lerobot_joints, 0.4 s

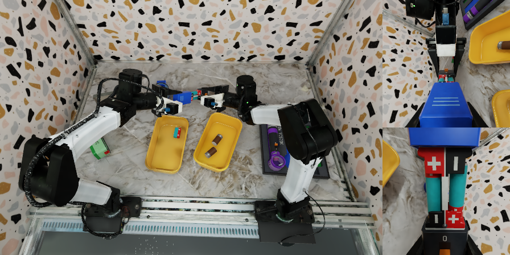R joints 22 110 57 33 -40 -67, 420 -21 146, 43 86 -27, 63 -8 77, 44. L joints -19 81 54 -5 41 81, 337 74 223, 39 -83 -40, -63 8 -77, 44. Camera -136 0 842, 50 3 -87, 3 -100 -2
{"right_j1.pos": 21.8, "right_j2.pos": 109.6, "right_j3.pos": 56.5, "right_j4.pos": 32.8, "right_j5.pos": -39.7, "right_j6.pos": -66.6, "right_grip.pos": 46, "left_j1.pos": -19.0, "left_j2.pos": 81.1, "left_j3.pos": 53.7, "left_j4.pos": -5.3, "left_j5.pos": 41.3, "left_j6.pos": 80.6, "left_grip.pos": 46}

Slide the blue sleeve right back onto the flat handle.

{"right_j1.pos": 21.8, "right_j2.pos": 109.6, "right_j3.pos": 56.5, "right_j4.pos": 32.8, "right_j5.pos": -39.7, "right_j6.pos": -66.6, "right_grip.pos": 32, "left_j1.pos": -19.5, "left_j2.pos": 82.4, "left_j3.pos": 53.8, "left_j4.pos": -3.3, "left_j5.pos": 40.4, "left_j6.pos": 80.1, "left_grip.pos": 32}
